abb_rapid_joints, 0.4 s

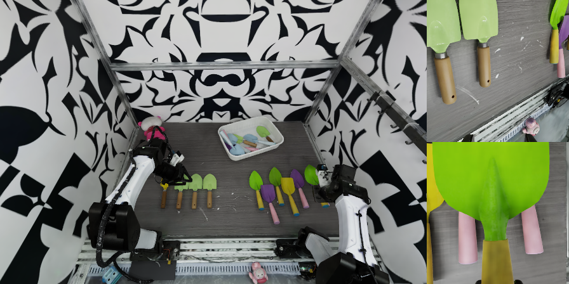R joints -27 53 45 -59 1 -25, 186 -402 133, 34 -20 -92, -7 -98 19, 22. L joints -5 81 67 -72 39 -6, 236 177 172, -1 -63 -77, 0 -77 63, 38. Camera -120 64 884, 63 -1 -78, -1 -100 0
T_ROB_R: MoveAbsJ [-26.7,52.6,45.0,-59.1,1.1,-25.1], vmax, fine, tool0;
T_ROB_R: g_MoveTo 22.5;
T_ROB_L: MoveAbsJ [-5.5,81.3,67.0,-71.7,39.5,-6.1], vmax, fine, tool0;
T_ROB_L: g_MoveTo 37.7;

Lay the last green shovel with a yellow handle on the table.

T_ROB_R: MoveAbsJ [-46.0,47.1,26.2,-47.0,-8.0,-47.2], vmax, fine, tool0;
T_ROB_R: g_MoveTo 0.0;
T_ROB_L: g_MoveTo 38.0;
